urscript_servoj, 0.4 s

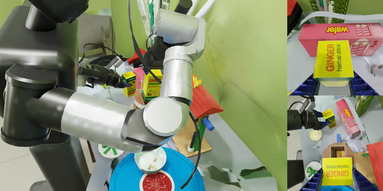R joints -81 -40 39 -99 -98 88 -103, 335 54 352, -11 57 -81, 99 1 -12, 54. L joints 39 23 -23 -139 -44 51 27, 263 307 121, 78 33 -53, 38 -92 0, 47. Camera 169 -611 851, 14 73 -67, 98 -19 0
servoj([-1.4224, -0.6962, 0.6793, -1.7351, -1.7049, 1.5336, -1.7972]) # right
rq_move(122) # right
servoj([0.6781, 0.4097, -0.3940, -2.4317, -0.7678, 0.8858, 0.4637]) # left
rq_move(139) # left

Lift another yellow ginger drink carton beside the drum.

servoj([-1.4200, -0.6686, 0.6974, -1.6833, -1.6959, 1.5279, -1.8238]) # right
rq_move(223) # right
rq_move(252) # left
